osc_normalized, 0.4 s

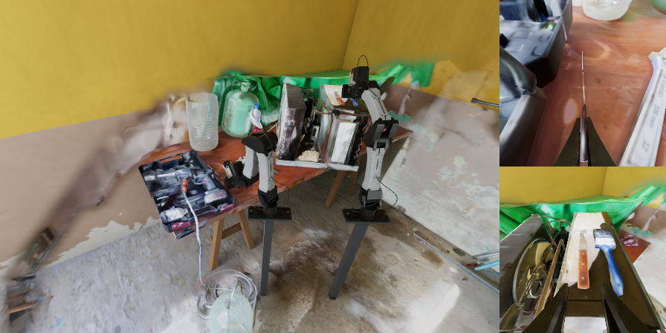R 514 -196 443, 91 -5 -41, -6 -100 -2, 46. L 237 464 18, 64 52 -56, 63 -78 0, 9. Camera -818 308 874, 82 2 -58, 3 -100 1

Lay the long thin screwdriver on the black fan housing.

[0.000, 0.000, 0.000, 0.000, 0.000, 0.000, 0.00, 0.000, 0.000, 0.190, -0.005, 0.003, -0.001, 1.00]
